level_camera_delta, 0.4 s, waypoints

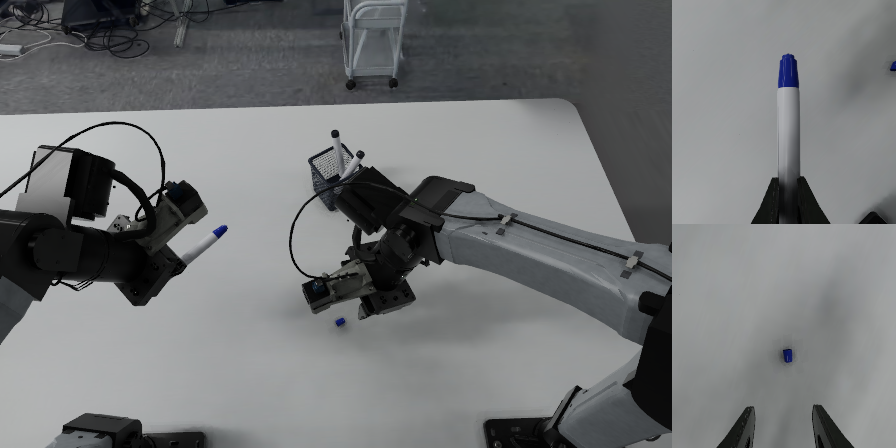R 35 611 204, -32 93 -16, -40 2 92, 42. L -224 528 230, 28 91 31, 73 1 -68, 13. Camera 698, 0 87 49, 100 0 0

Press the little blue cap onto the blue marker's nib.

R493536501501494496501 L501499500500500499487
